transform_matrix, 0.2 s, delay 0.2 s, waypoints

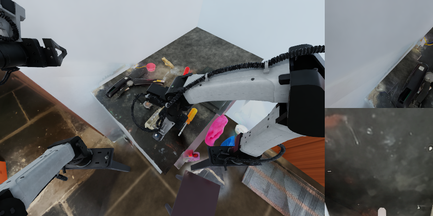R 133 -49 49, 0 1 -100, 63 78 1, 3. L 268 347 320, 84 -1 -54, -3 -100 -1, 94. Camera -78 2 565, 50 -2 -87, -2 -100 1
right matrix: -0.779 0.627 0.001 0.133 0.627 0.779 0.011 -0.049 0.006 0.009 -1.000 0.049; gripper: 0.003
left matrix: 0.542 -0.026 0.840 0.268 -0.025 -1.000 -0.014 0.347 0.840 -0.014 -0.543 0.320; gripper: 0.094

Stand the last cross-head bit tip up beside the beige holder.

right matrix: -0.782 0.623 -0.010 0.133 0.623 0.782 -0.003 -0.049 0.006 -0.009 -1.000 0.033; gripper: 0.000
left matrix: 0.541 -0.026 0.840 0.268 -0.026 -1.000 -0.014 0.347 0.840 -0.014 -0.542 0.320
